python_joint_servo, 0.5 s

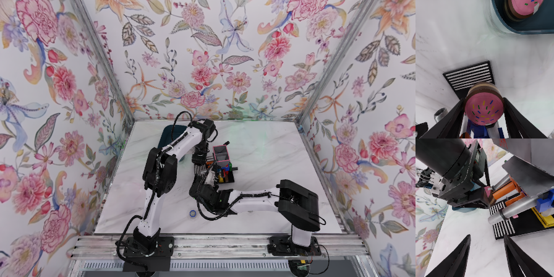R joints 71 108 63 3 46 71, 261 92 118, 84 26 -47, -5 -84 -55, 55. L joints -29 124 109 -72 -1 -110, 377 99 99, 6 1 -100, 99 -15 6, 63. Camera -124 71 882, 63 -1 -77, 0 -100 1
right.servo_j([1.238, 1.889, 1.101, 0.054, 0.795, 1.242])
right.gripper.move(0.055)
left.servo_j([-0.509, 2.168, 1.903, -1.260, -0.026, -1.926])
left.gripper.move(0.063)

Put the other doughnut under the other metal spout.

left.servo_j([-0.509, 2.160, 1.986, -1.350, -0.026, -1.927])
left.gripper.move(0.072)
